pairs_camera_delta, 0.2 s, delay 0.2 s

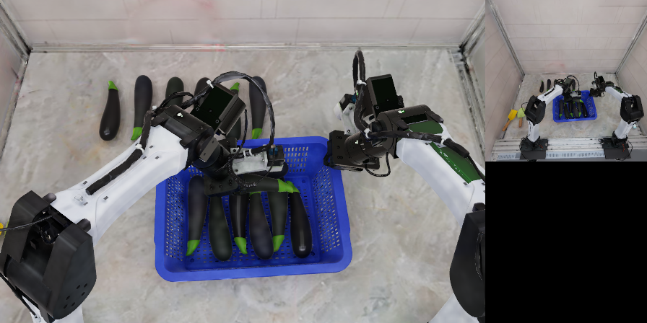R 180 -2 869, -37 23 90, -93 -12 -35, 13. L -5 40 826, 40 38 84, -6 -90 43, 40. Camera 883, 0 -43 -90

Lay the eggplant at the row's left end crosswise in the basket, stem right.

R: position x=+0 y=+0 z=+0 grip=-6 | L: position x=+1 y=+15 z=+36 rotation rx=+0.1 ry=+0.4 rz=+0.5 grip=-6
